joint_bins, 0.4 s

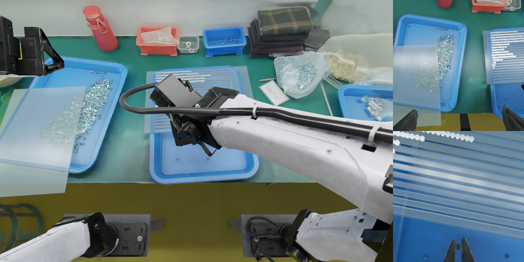R joints 48 96 62 -37 12 31, 267 18 65, 36 10 -93, 27 -96 0, 5. L joints 14 77 100 -84 7 11, 276 275 311, 49 0 -87, 1 -100 1, 92. Camera 50 1 552, 40 0 -91, 0 -100 0

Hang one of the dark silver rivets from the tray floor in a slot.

114 113 105 164 102 63 3 128 128 128 128 128 128 255
